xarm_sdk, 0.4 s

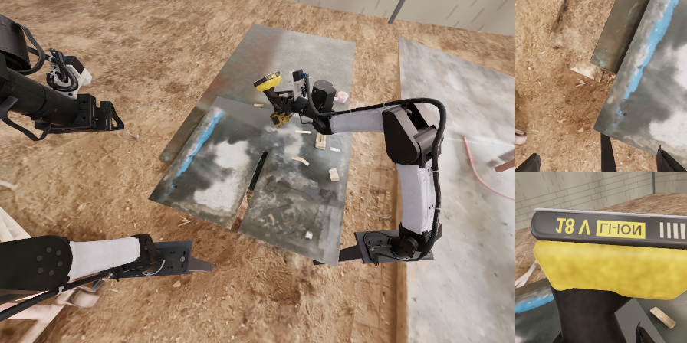R 545 -25 171, 59 80 -9, 77 -60 -23, 44. L 272 428 317, 43 0 -90, 4 -100 1, 82. Camera -48 83 648, 49 -5 -87, -5 -100 2
right.set_servo_cartesian([545.2, -25.1, 171.1, -112.4, -75.8, -14.9])
right.set_gripper_position(409)
left.set_servo_cartesian([272.1, 427.9, 316.5, 179.2, -25.2, 2.5])
left.set_gripper_position(759)

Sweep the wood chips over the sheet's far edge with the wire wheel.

right.set_servo_cartesian([499.3, -26.8, 239.3, -94.8, -79.4, -30.8])
right.set_gripper_position(0)
left.set_servo_cartesian([272.1, 428.0, 316.3, 179.1, -25.1, 2.5])
left.set_gripper_position(763)
